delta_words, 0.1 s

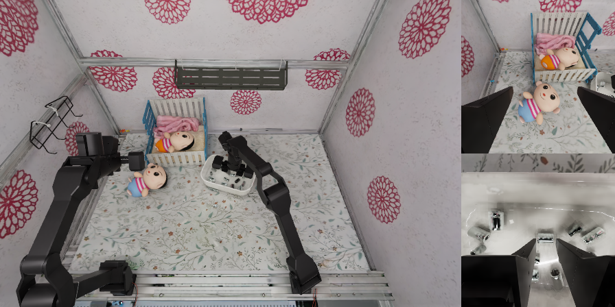R 6 857 573, -5 99 11, 96 8 -28, 26. L -372 594 471, 1 63 77, 100 -1 0, 86. Camera 881, 0 77 63, 100 0 0

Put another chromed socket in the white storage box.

R left 6 up 16 near 9 ccw 1 open 2
